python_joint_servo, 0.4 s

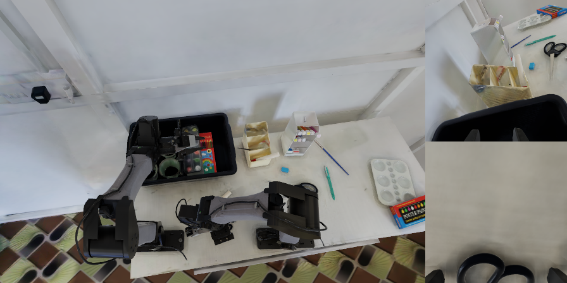R joints 79 97 53 -54 5 -26, 53 -5 14, 5 -17 -98, 96 27 0, 87. L joints -3 77 45 -8 73 63, 287 57 214, 17 -96 -21, -92 -8 -39, 29. Camera -89 15 900, 49 0 -87, -2 -100 -2
right.servo_j([1.381, 1.686, 0.917, -0.942, 0.093, -0.456])
right.gripper.move(0.087)
left.servo_j([-0.059, 1.349, 0.792, -0.145, 1.267, 1.098])
left.gripper.move(0.029)

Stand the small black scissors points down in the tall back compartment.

right.servo_j([1.379, 1.688, 0.912, -0.937, 0.089, -0.469])
right.gripper.move(0.046)
